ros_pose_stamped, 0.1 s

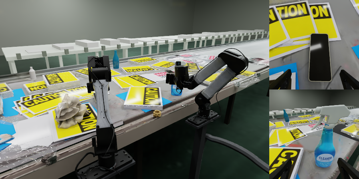R 285 -374 175, 79 -61 -10, -61 -79 -2, 91. L 571 71 88, 70 -20 -68, -29 -96 -1, 94. Camera -490 542 534, 75 -56 -36, -60 -80 0
right_pose: {position: {x: 0.2849, y: -0.3739, z: 0.1750}, orientation: {x: 0.699, y: -0.245, z: 0.638, w: 0.212}}
right_gripper: {position: 0.0913}
left_pose: {position: {x: 0.5708, y: 0.0707, z: 0.0880}, orientation: {x: 0.907, y: -0.134, z: 0.395, w: 0.054}}
left_gripper: {position: 0.0935}

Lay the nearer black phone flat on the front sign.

right_pose: {position: {x: 0.2849, y: -0.3738, z: 0.1749}, orientation: {x: 0.699, y: -0.245, z: 0.637, w: 0.213}}
right_gripper: {position: 0.0909}
left_pose: {position: {x: 0.5781, y: 0.0656, z: 0.0775}, orientation: {x: 0.908, y: -0.138, z: 0.392, w: 0.056}}
left_gripper: {position: 0.0946}
